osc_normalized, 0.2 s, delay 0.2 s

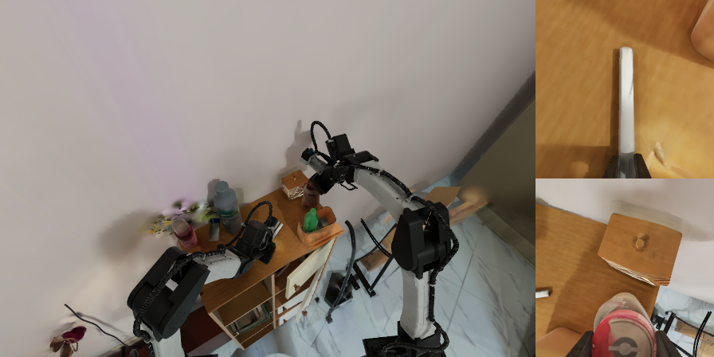R 500 -140 147, 40 39 -83, 69 -73 -1, 44. L 354 36 14, 53 -41 -74, -62 -78 -1, 10. Camera -47 47 866, 63 -3 -78, -8 -100 -3

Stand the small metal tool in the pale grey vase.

[-0.013, -0.002, 0.183, 0.002, 0.003, 0.005, 1.00, 0.001, 0.003, 0.006, 0.000, -0.001, 0.010, 1.00]
